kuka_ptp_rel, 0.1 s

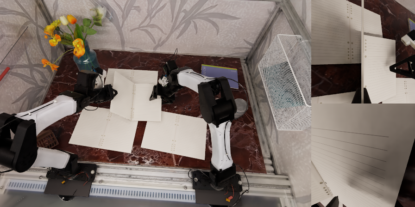R joints 26 125 90 -43 -29 26, 370 -29 38, -4 53 -85, 3 -85 -53, 64. L joints -14 77 41 -7 17 -30, 340 165 128, 61 -46 -65, -6 -84 55, 2. Camera -162 -43 860, 53 2 -85, 6 -100 2

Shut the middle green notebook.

R: PTP_REL {A1 0.28, A2 -0.39, A3 1.71, A4 -2.00, A5 0.02, A6 0.30}
R: GRIP(63.7)
L: PTP_REL {A1 0.37, A2 1.88, A3 1.91, A4 -1.67, A5 0.67, A6 -0.01}
L: GRIP(0.0)
